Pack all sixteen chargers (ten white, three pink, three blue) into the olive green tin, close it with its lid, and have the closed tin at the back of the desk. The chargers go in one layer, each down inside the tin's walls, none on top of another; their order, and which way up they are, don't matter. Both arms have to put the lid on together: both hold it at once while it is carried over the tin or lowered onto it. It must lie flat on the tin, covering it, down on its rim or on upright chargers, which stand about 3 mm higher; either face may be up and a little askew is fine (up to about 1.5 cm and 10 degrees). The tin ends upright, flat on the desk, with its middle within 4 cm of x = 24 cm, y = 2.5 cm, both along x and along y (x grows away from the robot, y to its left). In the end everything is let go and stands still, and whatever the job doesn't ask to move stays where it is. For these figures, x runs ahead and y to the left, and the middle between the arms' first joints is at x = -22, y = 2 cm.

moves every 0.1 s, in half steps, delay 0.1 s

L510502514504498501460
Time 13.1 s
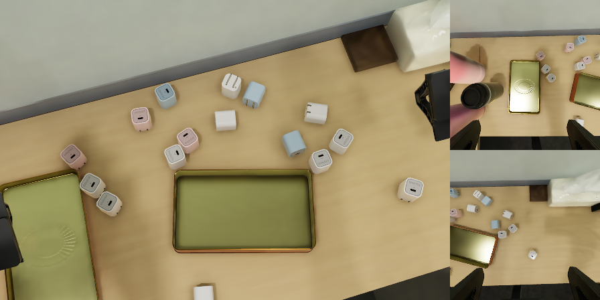C571 R563631313488587548596499527092 L430632273486587548597502526092

L521504526509496503460
L537526559514492503478
L547544579518484504495
R486512504498500499460 L553566592516478501500
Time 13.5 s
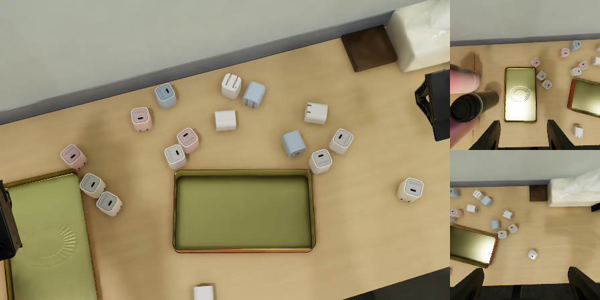C571 R563631313488587548596499527092 L435636282486584552597502523050

R472522507496498499460 L550582593513472500500
R445558517494496500476 L546586594513470500500
R430586527492498497495 L543592595510470501500
R420614523488500498500 L545592591512470502500
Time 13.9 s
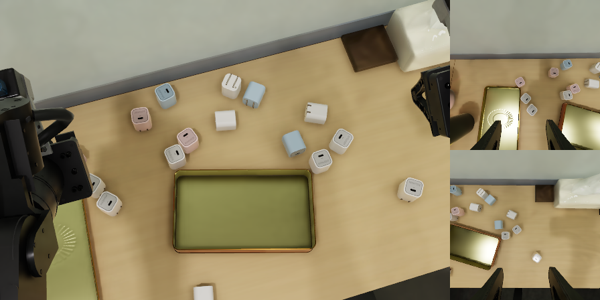C571 R557637315486588545595500531049 L446649300482578559596501528048

R423620522487502495500 L544590593513470505500
R425628523487502495500 L544590593515472505500
R424632525487502495500 L544592593515472505500
R422634524487502495500 L546582600517474506500
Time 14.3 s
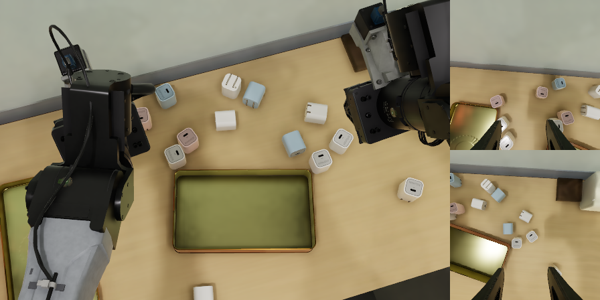C571 R542658319485591539594500535049 L456665318475573564593500536048

R421634521487502495500 L550568608521474505500
R437608517489502494500 L550564612523474506500
R454582510493504496500 L553554617528476505500
R476552509 L540536594524478504500
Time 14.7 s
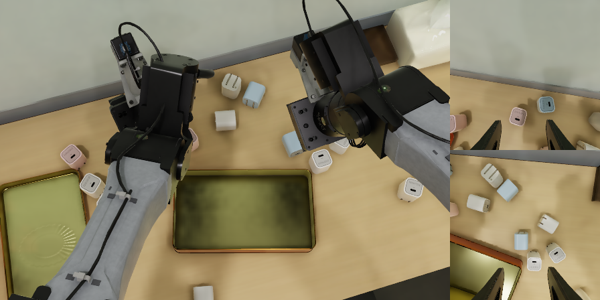C571 R530680323487594531593501537049 L466683336468567566590500544048

R490538505 L528524571520482505500
R497528503 L510518539513484505500
R497522501 L500522517509488503500
R497514503 L497518508506492502500
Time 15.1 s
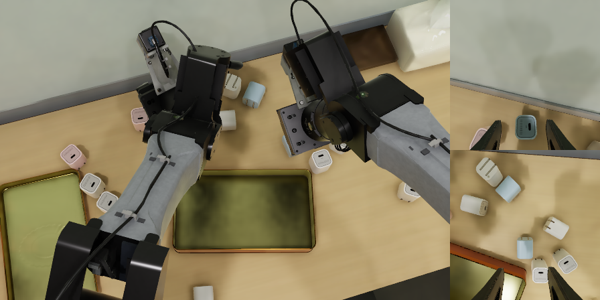C571 R528686323487594531593501536049 L471692344462563567587501549048

R497510501 L501514504506494502500
R497506503 L500512500
R497506503 L501512498
R497506503 L501510498
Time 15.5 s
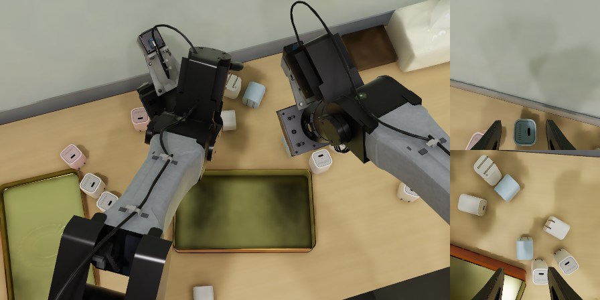C571 R528686323487594531593501536049 L470694345461562568586500550048

R497506503 L502508501
R497504501 L502510501
L502508501
L503506499
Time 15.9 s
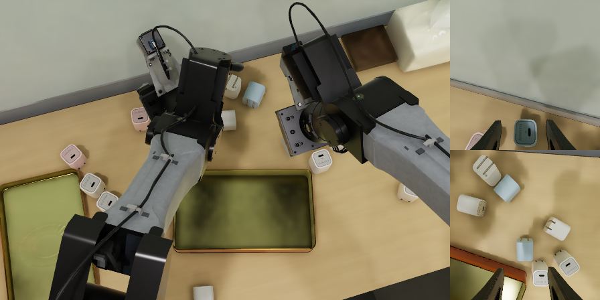C571 R528687324488594531593500536049 L470694345460562568586500551048

hold
hold
hold
hold
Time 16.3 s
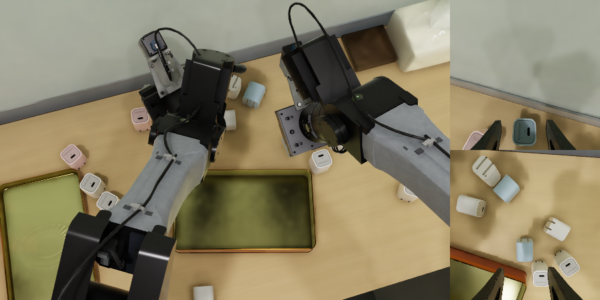C571 R528687324488594532594500535049 L471694345459561568585500552048

hold
R500500500 L502520501498504499500
L504540499498506499500
L503554497496506501500
L502558494494506500500
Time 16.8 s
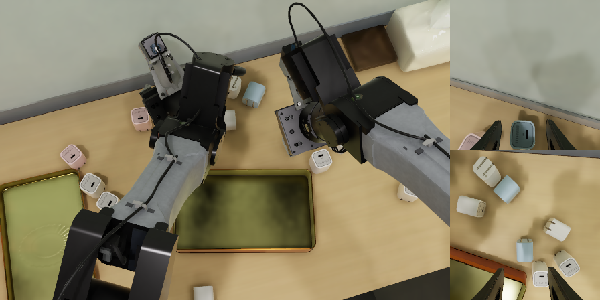C571 R528687324488594532594500535049 L471697346459560569585499552048

L503542497496506501500
L503526499496506501500
L503514499
L504506501
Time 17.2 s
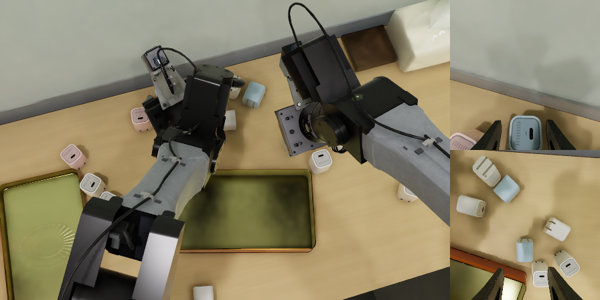C571 R528687324488594532594500535049 L471704345459561568586499552048

L506490508501504498473
L507474515505504498473
L507474515505504498487
L507476515504506499492
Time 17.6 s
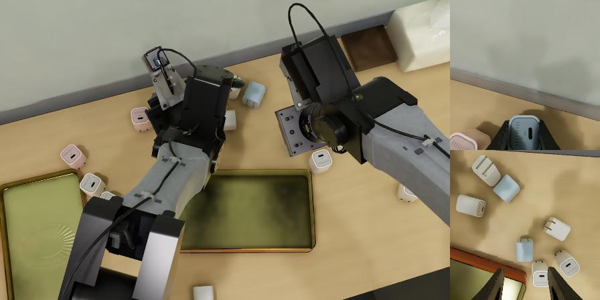C571 R528687324488594532594500535049 L471704345459561568586499552029

L507476515504506499492
L508476513504504499492
L506478513503504499490
L506478513503504499490
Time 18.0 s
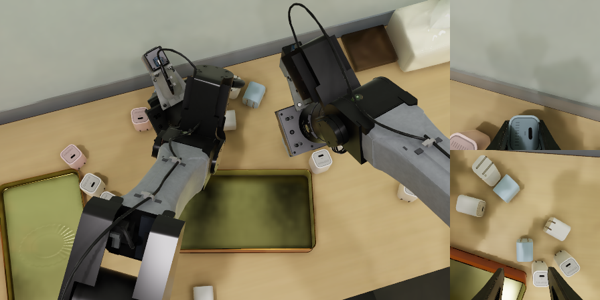C571 R528687324488594532594500535049 L471704345459561568586499552029

L507456515505504498490
L506434515505504498490
R496488505504500501500 L504406512507502498490
R495476509505500504500 L501378509510502497490
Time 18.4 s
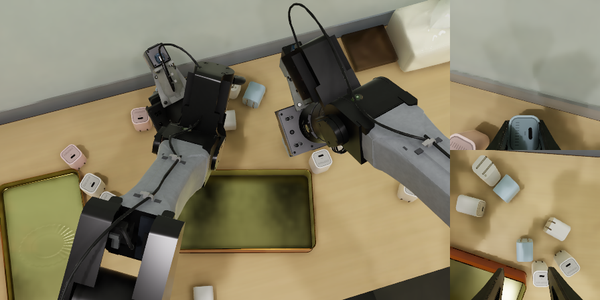C571 R528687324488594532594500535049 L471703345460563567586501550029

R495476509505500504500 L512382489513508498490
R495476509505500504500 L521404465511514498490
R495476509505500504500 L542438419506528500490
R495476509505500504500 L560468387500540500490
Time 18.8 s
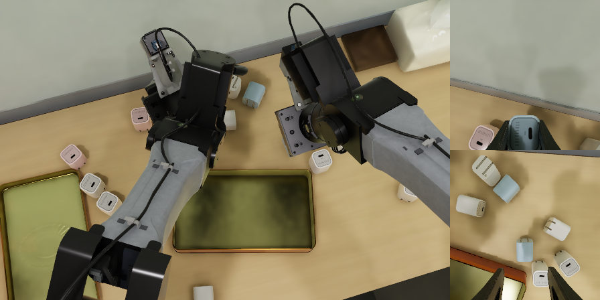C571 R528687324488594532594500535049 L473689342463560571588498547029

R495476509505500504500 L571482372497548501490
R496480507 L574480375499550502490
R498510499500500500500 L573484375500550500490
R501542492496498499500 L573492375499550502490
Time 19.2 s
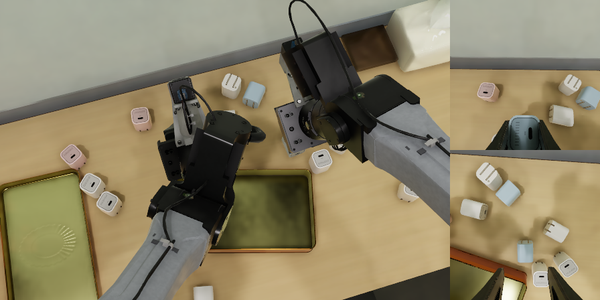C571 R527685325487593533594500535049 L484687322481560577597499524029

R501556490494498498500 L558498397500542500490
R506570483491498495500 L544498422500532500490
R506566481489498494500 L521518457497518501490
R506562481487498494500 L508536475497510503490
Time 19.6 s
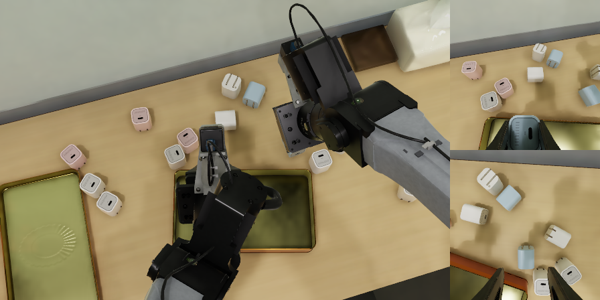C571 R526687326486592536594501535049 L494687306498561580600499504029

R506552481487498494500 L498536487497506503490
R506546481489498494500 L496540486494504504490
R506542483491500495500 L496532486495502502490
R506542481489500494500 L496522488
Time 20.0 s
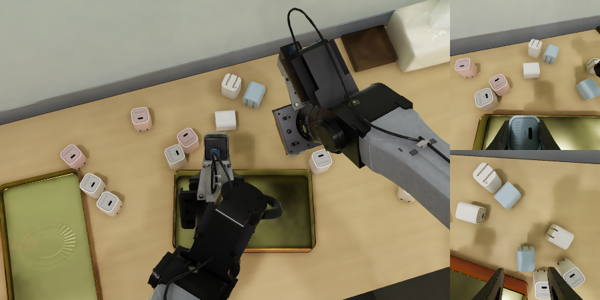C571 R526689326486592535594500535049 L495689306500560580600499501029

R506542481489498494500 L496518488
R506540483489498494500 L497518490
R505534485492498497500 L497518490
R501520492 L497518490
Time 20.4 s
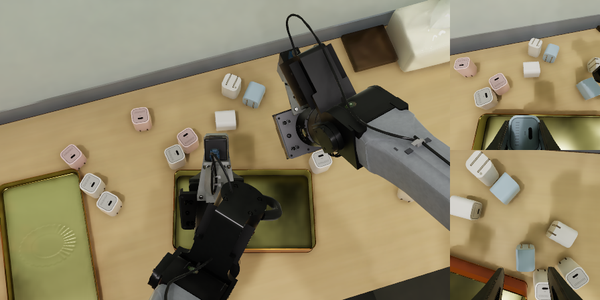C571 R527693324488594533594500535049 L495690305500560580600499501029

R499508496 L497514490
L500508494
hold
hold
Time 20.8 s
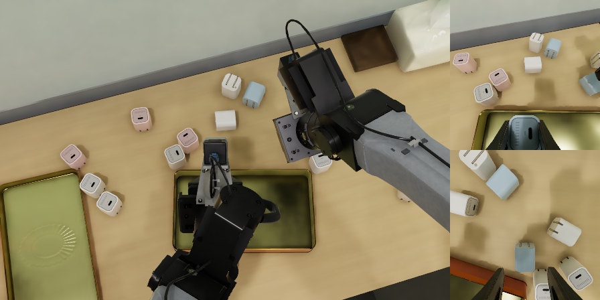C571 R528694324488594532594500535049 L494692304500561579600500501029

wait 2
R498522499 L502522501500502500490
R496544501 L505542504
R499556496 L503558499
R503556492 L499558496495502502490
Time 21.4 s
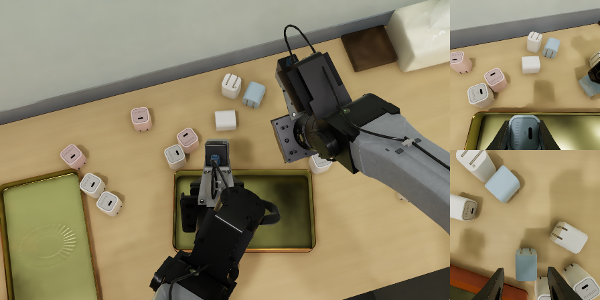C571 R527699324487594533593500536049 L495695305501560580600499500029

R502538494 L498540495
R502524494 L499526497
R501512496 L498514499
R501504498 L497506501
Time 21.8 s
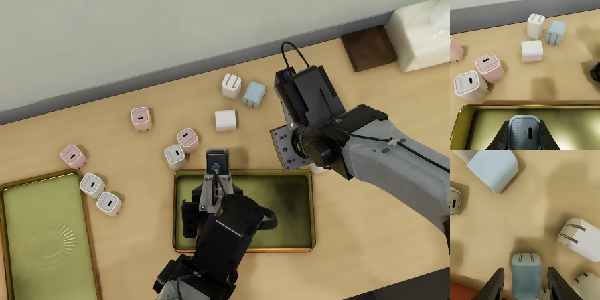C571 R527706323488594532593500536049 L495702304501561579600499500029

R496490507502500501472 L502490507502500501514
R491478514506500502472 L507476515505500498513
R491478514506500502487 L507476515507500498509
R493478514506500502492 L506478515507500498500
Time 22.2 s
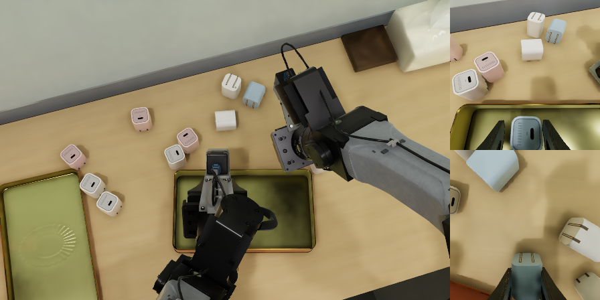C571 R527706323488594532593500536029 L495703304501561579600499499041

R495478515506502502492 L506478515
R493478514506502502492 L506478515
R495478515506500502490 L506478515
R494478517505500504490 L506478515
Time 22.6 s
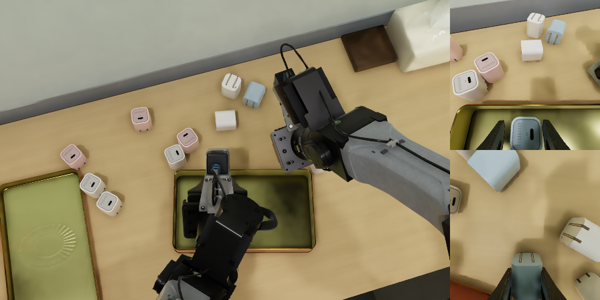C571 R527706323488594532593500536029 L495702304501561579600499499041

R495458513507502504490 L506462513505500498500
R497440509507502504490 L503450510505500498500
R497414509507502504490 L504432508508500496500
R492394516509500505490 L504418512508500496500
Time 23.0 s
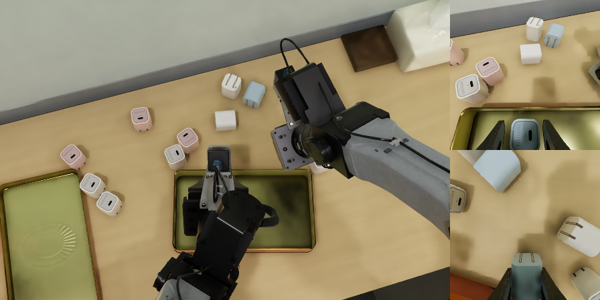C571 R527702323488595530593500536029 L495699305501561579600499499041

R485402507511508506490 L501428490499498497506
R480422491511514506490 L498440468491498497506
R474458453503528503490 L494454426479496495500
R475478430500542500490 L492460400470492490500
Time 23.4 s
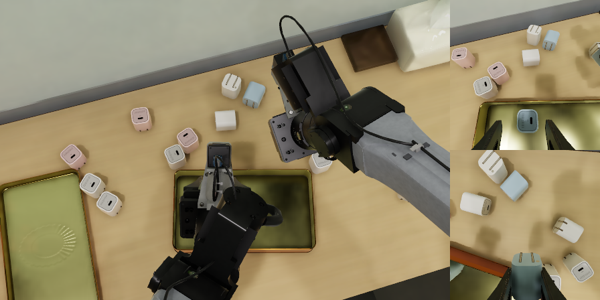C571 R524690321487594532594501535029 L494691299500567574600503498047

R475486426502552501490 L495468386465490484500
R478492429504560501490 L498474387464486481500
R485494451504556501490 L499486386462486481500
R488494473506550502490 L500494384460484480500
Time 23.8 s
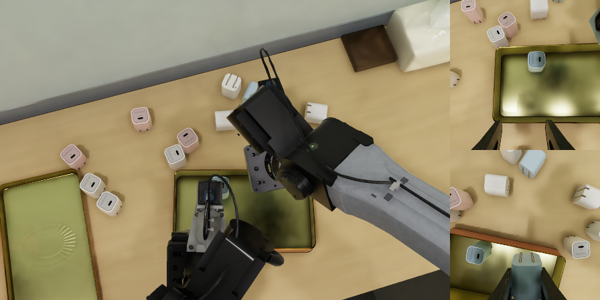C571 R516688308492595531598501520029 L490689278497584555600505499047

R503512492506538500490 L504494408469484481500
R513532500505526498490 L508494433477486481500
R518538504504518495490 L505516460485488488500
R522540497501512492490 L500540475489490496500
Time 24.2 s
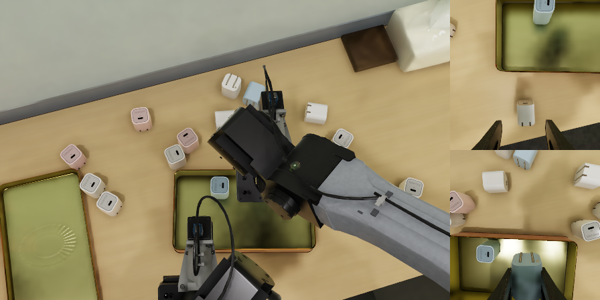C571 R514688305495594533600504505029 L489689262499592538600501502047

R520530498501508492490 L496544482492492499500
R517522500503506492490 L488546481490492503500
R517518500503506492490 L489532483491494501500
R520518498501506492490 L492524487493494502500
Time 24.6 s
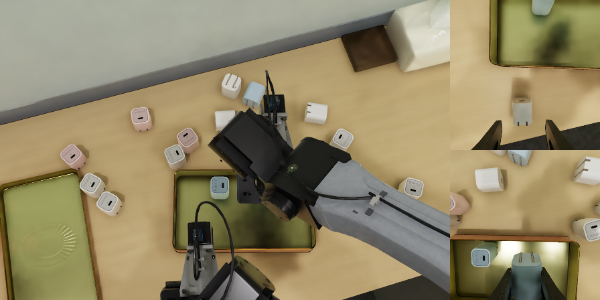C571 R514690305496594533600504503029 L490693261500593537600499504047

R520518498501506492490 L492520487493494502500
R517518500501504492490 L489520488493494502500
R515514501502504494490 L489518488493494502500
R508508501 L489520488493494502500
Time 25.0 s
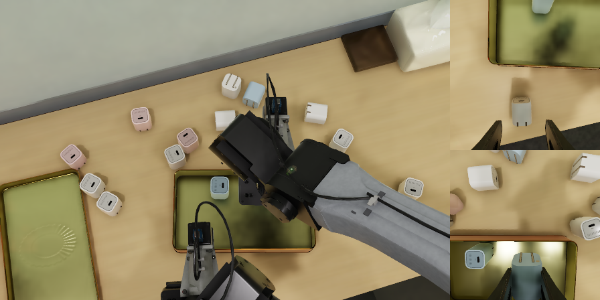C571 R515692304498594533600502502029 L490693261500593536600498504047

R506504500 L491516490495496502500
L494510494
L496504499
hold
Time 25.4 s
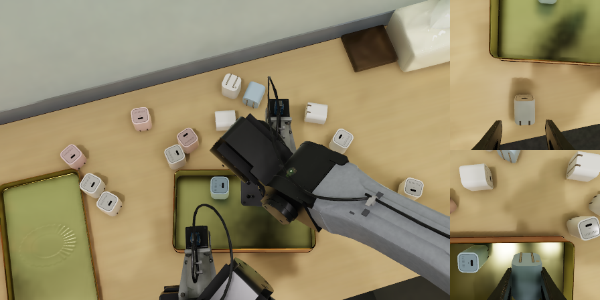C571 R517693304500594534600500500029 L489695259499594534600499506047

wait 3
R497520503 L502522501
R496542505 L504542501500498500500
R500556500 L499554497
R506562496496498494490 L495552496
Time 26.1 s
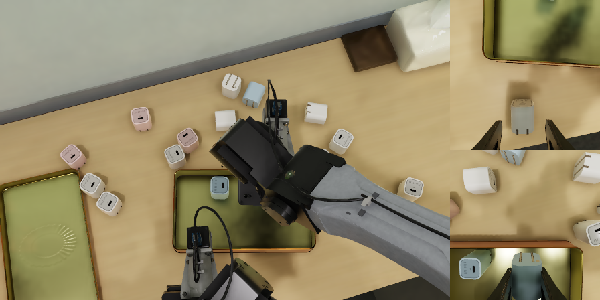C571 R515696305498593536600502500029 L490700260499594535600499506047

R506544496496498494490 L497536497
R506530496 L495524496
R503516497 L499510497
R503512499 L500506500
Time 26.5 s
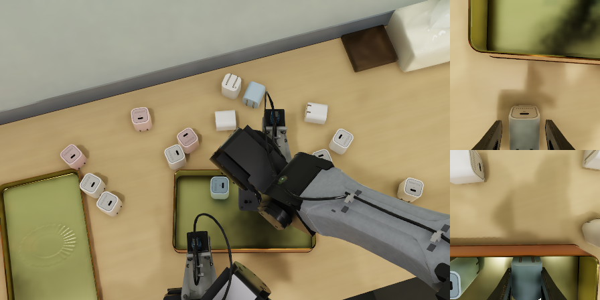C571 R516703305499594534600501500029 L489706259498594534600499507047

R497498503500498500514 L506492506503500499474
R490486509503498503513 L511482512506500496474
R490486509503498503509 L511482512506500496488
R490486509 L509482511506500496492
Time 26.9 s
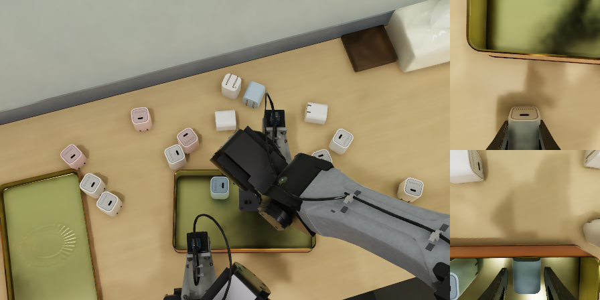C571 R516703305499594534600501500041 L489707259498594534600499507029

R491488508 L511482512506500496492
R490486509 L511482512505500498492
R490488509 L511482512505500498490
R491488508 L511482512506500496490
R494472504 L508462507506500496490
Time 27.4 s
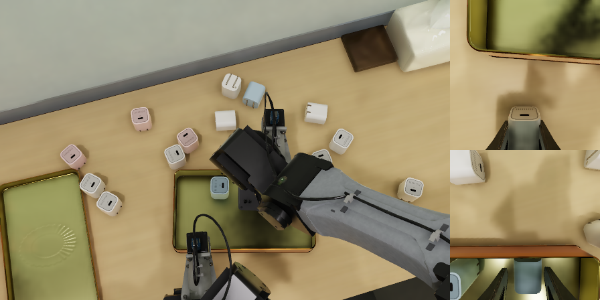C571 R516703305499594535600501501041 L489706259498594534600499508029

R498456499503500503500 L504444501506500496490
R497434501 L509420510508500494490
R494420506 L514408515508500494490
R491436526501484503511 L514424539505502498490
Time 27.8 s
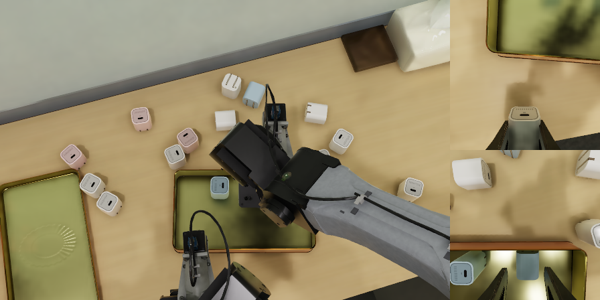C571 R516696305498594535600501501041 L489698259498594534600499508029

R491460544501468498511 L511444554503504499490
R492476573499436496506 L507466591501508503490
R487486599498410493500 L507478616499512504490
R479500609497390490500 L511486635501518504490
